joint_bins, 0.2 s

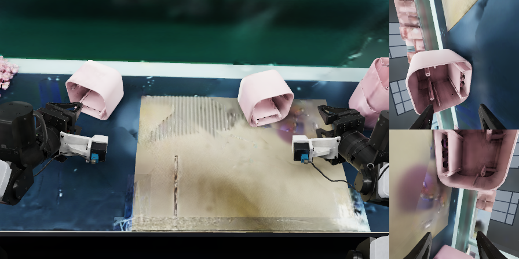R joints -13 89 14 46 -27 -105, 342 -310 60, 86 27 -44, 42 13 90, 58. L joints -9 93 14 51 12 96, 343 220 53, 82 -34 -45, -41 18 -89, 57. Camera -111 8 733, 53 -5 -84, -1 -100 5

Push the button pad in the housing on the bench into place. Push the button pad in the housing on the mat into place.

128 128 128 128 128 128 158 128 128 128 128 128 128 158
